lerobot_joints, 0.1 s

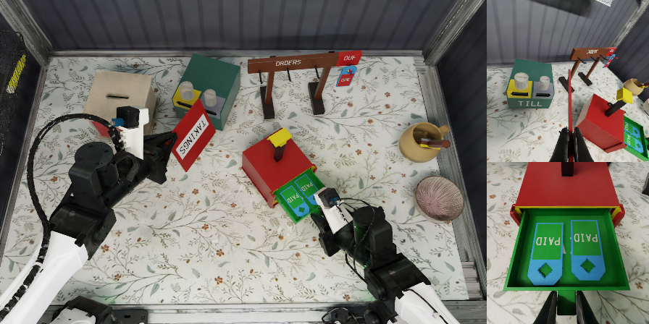R joints 19 46 13 -6 -10 -9, 231 -185 82, 65 43 -63, 56 -83 0, 16. L joints -19 64 42 5 17 -15, 346 138 255, 77 -57 -29, -47 -82 33, 4. Camera 1 2 928, 40 -1 -92, -1 -100 1
{"right_j1.pos": 19.5, "right_j2.pos": 45.6, "right_j3.pos": 12.8, "right_j4.pos": -6.4, "right_j5.pos": -9.6, "right_j6.pos": -8.5, "right_grip.pos": 17, "left_j1.pos": -19.0, "left_j2.pos": 64.4, "left_j3.pos": 42.2, "left_j4.pos": 4.8, "left_j5.pos": 16.8, "left_j6.pos": -15.1, "left_grip.pos": 4}

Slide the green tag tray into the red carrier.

{"right_j1.pos": 19.6, "right_j2.pos": 45.8, "right_j3.pos": 13.1, "right_j4.pos": -6.0, "right_j5.pos": -9.2, "right_j6.pos": -8.4, "right_grip.pos": 0, "left_j1.pos": -19.0, "left_j2.pos": 64.4, "left_j3.pos": 42.2, "left_j4.pos": 4.8, "left_j5.pos": 16.8, "left_j6.pos": -15.1, "left_grip.pos": 0}
